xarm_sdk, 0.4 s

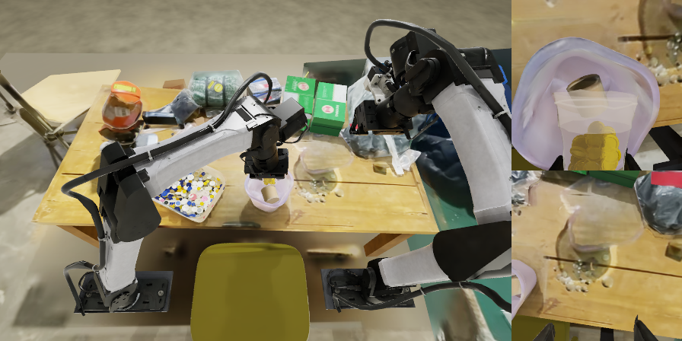R 313 -273 262, 36 10 -93, 8 -99 -7, 53. L 259 -54 143, 11 -17 -98, -10 -98 16, 38. Camera -83 -3 714, 53 -2 -85, -2 -100 2
right.set_servo_cartesian([312.9, -272.7, 262.4, -175.5, -21.4, 2.9])
right.set_gripper_position(493)
left.set_servo_cartesian([258.8, -53.6, 143.2, 170.8, -7.1, -4.7])
left.set_gripper_position(352)

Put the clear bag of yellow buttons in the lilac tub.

right.set_servo_cartesian([312.3, -272.7, 261.0, -175.6, -21.1, 2.9])
right.set_gripper_position(486)
left.set_servo_cartesian([259.0, -52.8, 107.4, 175.8, -3.7, -4.9])
left.set_gripper_position(0)
